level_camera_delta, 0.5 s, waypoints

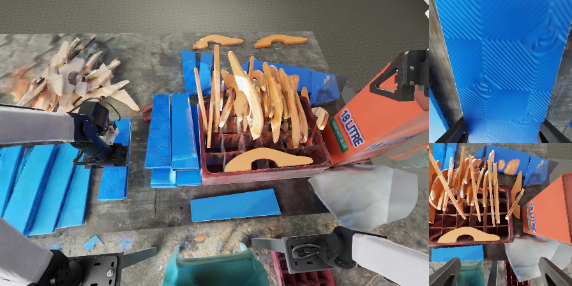R 341 245 236, -3 87 50, 100 0 6, 92. L -301 629 215, 0 100 1, 100 0 8, 72. Camera 688, 5 90 43, 100 -5 0

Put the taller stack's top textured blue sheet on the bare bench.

R500500500 L498532488497502499459
